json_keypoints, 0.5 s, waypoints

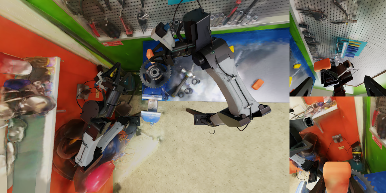R 346 32 382, 2 95 -31, 94 -13 -32, 36. L 281 146 434, 89 -44 -8, 14 12 98, 87. Camera 150 -11 826, 5 19 -98, -6 -98 -20
{"right": {"points": [343.1, -82.5, 419.0, 319.6, 35.3, 391.3, 371.8, 28.3, 373.2]}, "left": {"points": [173.4, 198.9, 443.0, 288.3, 151.9, 486.1, 272.9, 139.6, 381.1]}}

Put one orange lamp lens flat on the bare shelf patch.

{"right": {"points": [344.3, -60.1, 442.0, 314.8, 56.2, 420.9, 355.9, 57.1, 410.9]}, "left": {"points": [170.9, 181.1, 439.2, 284.2, 131.3, 483.0, 265.6, 112.2, 379.8]}}
